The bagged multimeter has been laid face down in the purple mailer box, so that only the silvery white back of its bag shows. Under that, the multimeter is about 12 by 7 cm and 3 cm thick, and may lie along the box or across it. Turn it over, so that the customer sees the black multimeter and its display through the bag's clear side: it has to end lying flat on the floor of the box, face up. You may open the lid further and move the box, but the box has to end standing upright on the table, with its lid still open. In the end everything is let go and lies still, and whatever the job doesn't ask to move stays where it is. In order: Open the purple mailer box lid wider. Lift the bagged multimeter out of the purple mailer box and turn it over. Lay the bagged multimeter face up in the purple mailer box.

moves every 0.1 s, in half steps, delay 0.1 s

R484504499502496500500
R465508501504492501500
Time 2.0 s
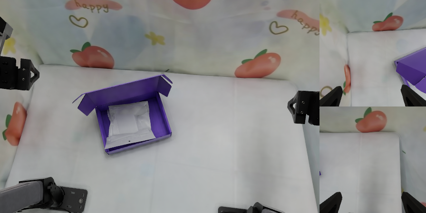C569 R588625300511588546599496485092 L414619321508588547599499486092

R439516500509486502500
R425512501515484501500
R419506502519484502500
R420502506521486502500
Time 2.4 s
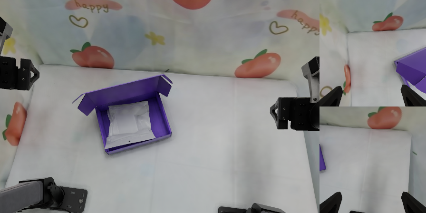C569 R577629299504588547600498495092 L414619321508588547599499486092

R423506512521488502500
R423508514521488502500
R446502513519494502500
R448500515521496502500
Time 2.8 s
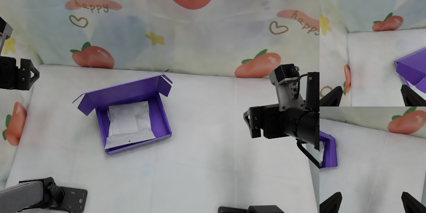C569 R561633299495586551599500510092 L414619321508588547599499486092

R442500516521494502500
R426504515521490502500
R444498517519496502500
R445498519521496504500
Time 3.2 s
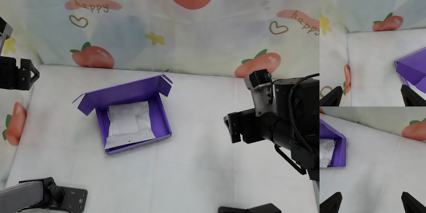C569 R549637299489583554598501520092 L414619321508588547599499486092

R441498520524494505500
R424504518524490505500
R441496520522494506500
R440492525522494506500
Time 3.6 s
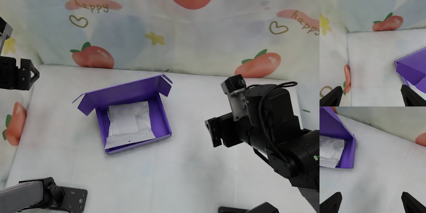C569 R537640299482581556596501529092 L414619321508588547599499486092

R436494527522494508500
R419504525522490506500
R436508525517494505500
R435506530518494507500
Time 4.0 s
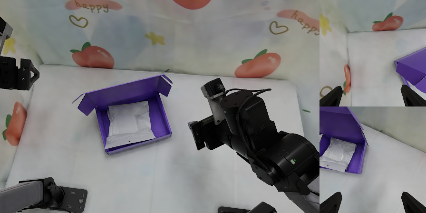C569 R526642299476577559593500537092 L414619321508588547599499486092

R429504531520492506500
R414506530522488508500
R430504527518490507500
R431500530518492509500
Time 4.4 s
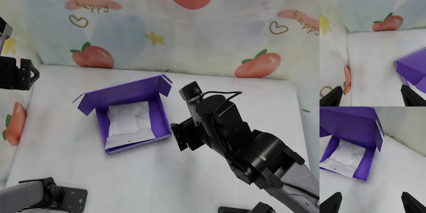C569 R514645301469574560589500545092 L414619321508588547599499486092

R425498534520492508500
R411504533520488508500
R428504529518492507500
R430500535517494505500
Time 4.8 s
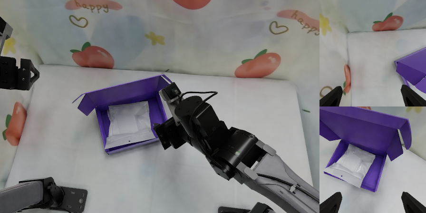C569 R502648303463571560586500551092 L414619321508588547599499486092

R426498540517496505500
R413500544515496505500
R427484541516498507500
R430466555518502511500
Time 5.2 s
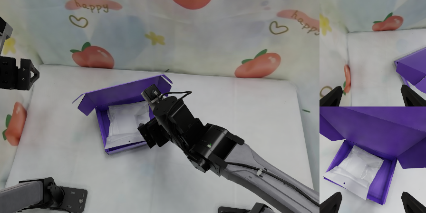C569 R492655306463572559584499555092 L414619321508588547599499486092

R430460565518504511500
R423466575516504509500
R433470583514504507500
R447466588511502506500
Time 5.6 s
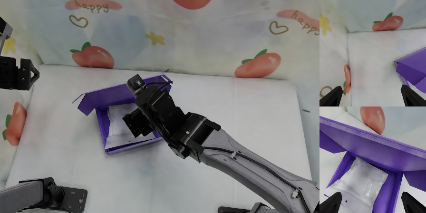C569 R482654315462570561584499554092 L414619321508588547599499486092

R460462586511502506500
R467464590511502504500
R473474589507500503500
R475484577
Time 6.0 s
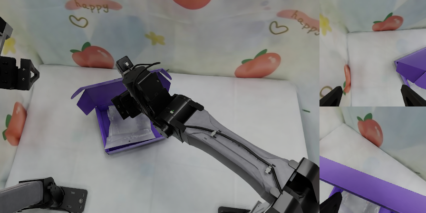C569 R476650328461566565585499552092 L414619321508588547599499486092

R477494576
R477498576500494498500
R481500559500494498500
R489504537499494496500
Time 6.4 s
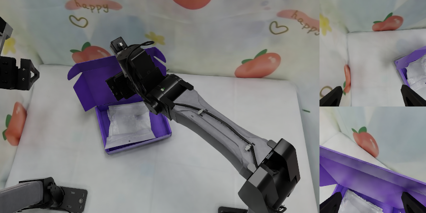C569 R472649341461564566586499551092 L414619321508588547599499486092

R495506517499494496500
R495502487497498496500
R500504461493502495500
R503512434486508491500
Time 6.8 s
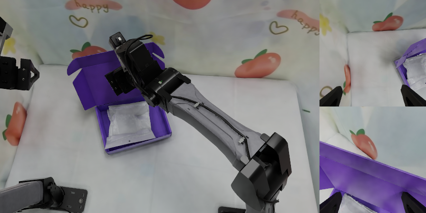C569 R472650341461566565585499552092 L414619321508588547599499486092

R506516411482514489500
R511504406482520489500
R517504413482526489500
R521514424479532488500
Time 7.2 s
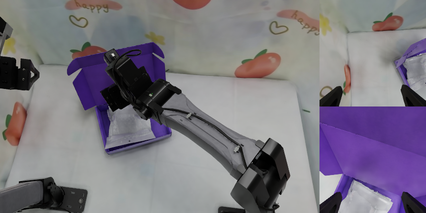C569 R469656327467575558587499550092 L414619321508588547599499486092

R523526434479534486500
R517544445476534484500
R510552461478534484500
R505560474480532484500
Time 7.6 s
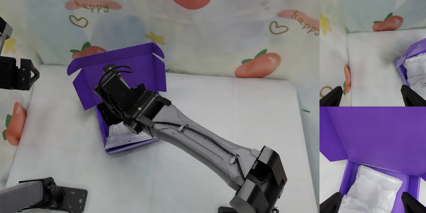C569 R469661317478583552592501539092 L414619321508588547599499486092

R506560480482526483500
R509554484485522485500
R506540491489518488500
R505532495494516489500
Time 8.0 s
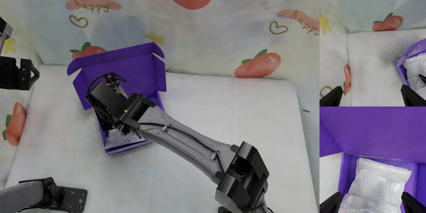C569 R469670315486588545595499530092 L414619321508588547599499486092

R504528497494514489500
R505528495496512489500
R505524497496510489500
R507524494496508489500
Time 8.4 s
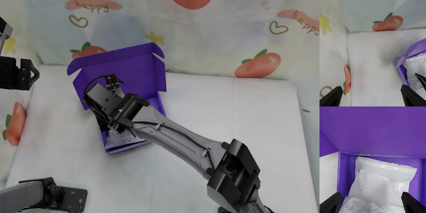C569 R468674314489590542596499526092 L414619321508588547599499486092

R505522497498508488500
R505524497498508488500
R505518497498506490500
R507514496500506490500
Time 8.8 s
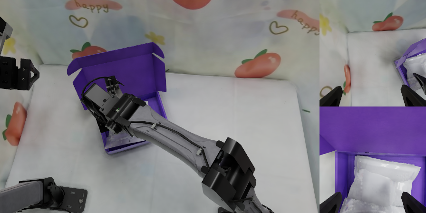C569 R468676314491591541597498525092 L414619321508588547599499486092

R508508498500504492500
R508508498500504492500
R508508498500504492500
R508508498500504492500
R508506498500504492500
R508506498500502492500
R508506498502502491500
R508508498502502491500
R508508498500502492500
R508508498500502492500
R508508498502502491500
R508508498502502491500
R508508498500502492500
R508508498500502492500
R508506498500502492500
R508508498502502491500
R508508498500502492500
R508508498500502492500
R508508498502502491500
R508508498502502491500
R508508498500502492500
R508508498500502492500
R508508498500502492500
R510518498500502492500
R511528496502502491500
R513550493500502492500
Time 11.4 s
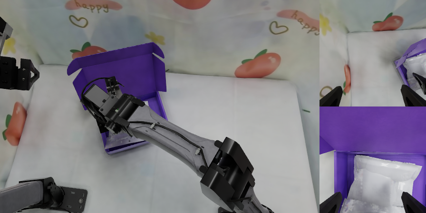C569 R468677314492591541597498524092 L414619321508588547599499486092

R514568491502502491500
R507554496503502495500
R501542504506502501500
R493534507509504502500
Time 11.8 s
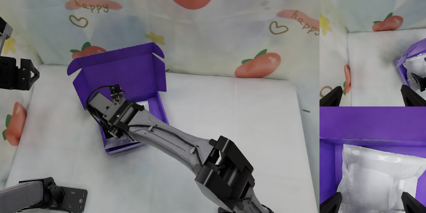C569 R471685311496592538597494524092 L414619321508588547599499486092

R497536507506504501500
R497532507506504501500
R497532507506502501500
R499536506506502499500
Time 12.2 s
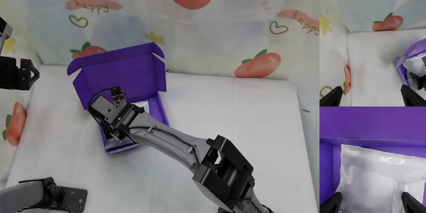C569 R470689311494592539597496524092 L414619321508588547599499486092

R499534506
R499530506
R501530504
R503536504
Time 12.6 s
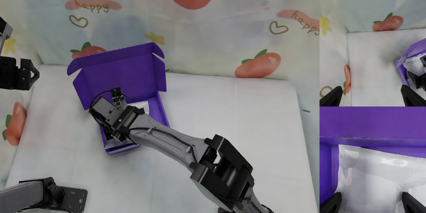C569 R469690312493591540597497524092 L414619321508588547599499486092

R506538501
R508536498501502494500
R510536498499502494500
R510536498499502494500
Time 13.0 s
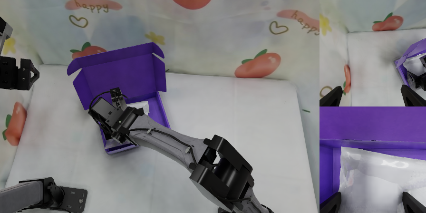C569 R469690312493591542597497524092 L414619321508588547599499486092

R510536498499502494500
R510536498499502494500
R510536498499502494500
R510536498499502494500
R509534496497502495500
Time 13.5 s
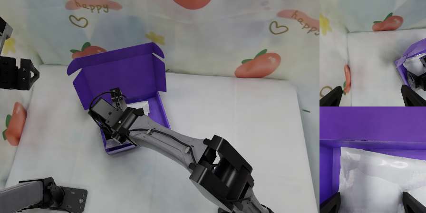C569 R469691313493590543597496524092 L414619321508588547599499486092

R509534496495502495500
R509534496495502495500
R509534496495502495500
R509528494495502495500
R511522494495502495500
R514514489495502495500
R519508484495502495500
R522512479495502495500
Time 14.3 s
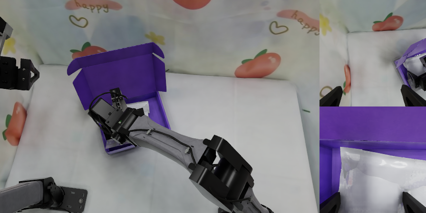C569 R469691313494590543597496523092 L414619321508588547599499486092

R523516475495502495500
R519516474493500497500
R517520472491500498500
R513522473491500498500
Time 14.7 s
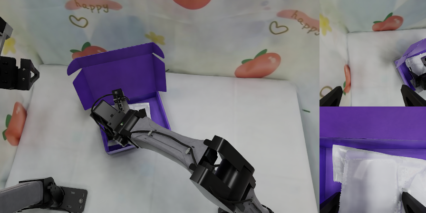C569 R472693312496589545597493522092 L414619321508588547599499486092

R505518476492500502500
R500514478492498502500
R501516475490498502500
R501518473488498502500
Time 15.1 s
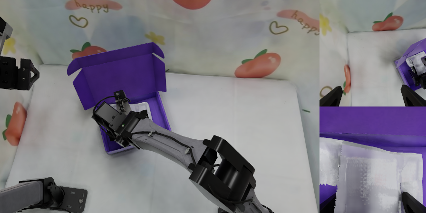C569 R473693313497589546597492521092 L414619321508588547599499486092

R501518473488498502500
R501518473488498502500
R501518473488498502500
R501518473488498502500
R501518473488498502500
R501518473488498500500
R501518473488498500500
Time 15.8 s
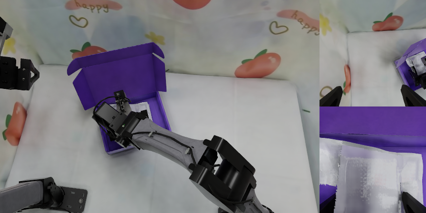C569 R473693313497589546597492521092 L414619321508588547599499486092

R501518473488498500500
R499514474488498500500
R497512474488498500500
R492504473488498500500
R489496474488498500500
R485486475488498500500
R481476475488498502500
R489468474490498500500
R497466474489498498500
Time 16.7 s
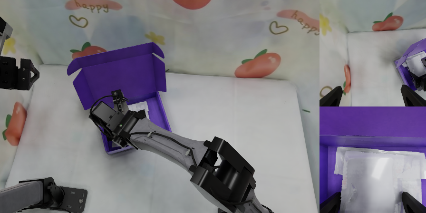C569 R470690311494589545597495522092 L414619321508588547599499486092

R505464476491500498500
R506458478494500499500
R503460483
R499458486
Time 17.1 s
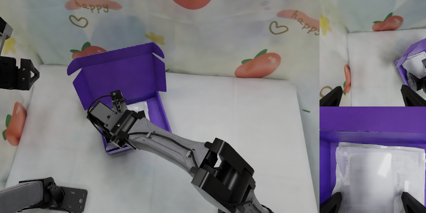C569 R471690309497591542597492522092 L414619321508588547599499486092

R496458491
R494458491
R494458491499500506500
R493458493499500506500
R493458493499498506500
R493458493499498506500
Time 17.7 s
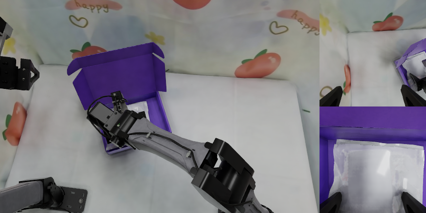C569 R471689309498591542597492522092 L414619321508588547599499486092

R493460493499498506500
R494460493499498506500
R494460493499498506500
R493458493501498506500
R494460493
R494460493
R494460493
R496460493
R496460493
R496460493
R496460493
R496460493
R494460493
R493464495501500506500
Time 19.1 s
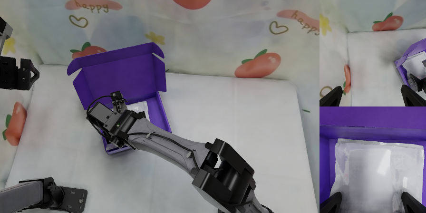C569 R471688308497591541597492523092 L414619321508588547599499486092

R494474499
R498488498
R500494498
R500494498
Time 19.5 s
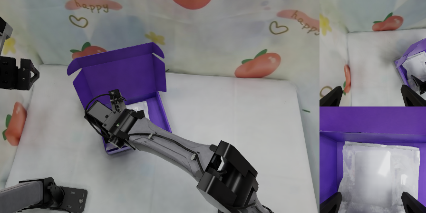C569 R471685308496591542597493523092 L414619321508588547599499486092

R500494500
R498494500
R498494500
R500500498
R500506498
R503518495498498502500
R507530493
R505528495
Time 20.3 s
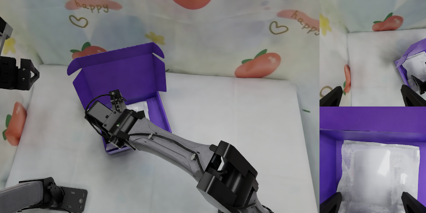C569 R472687307497591541597492523092 L414619321508588547599499486092

R498526500
R493524506504498507500
R495528503503498505500
R495522503503498505500
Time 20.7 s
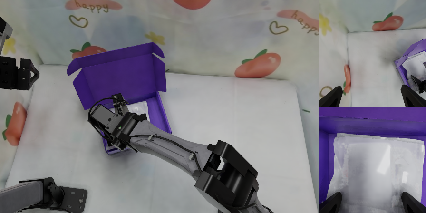C569 R473690306498592540597492523092 L414619321508588547599499486092

R493520506503498505500
R496526503
R500530502
R500528502
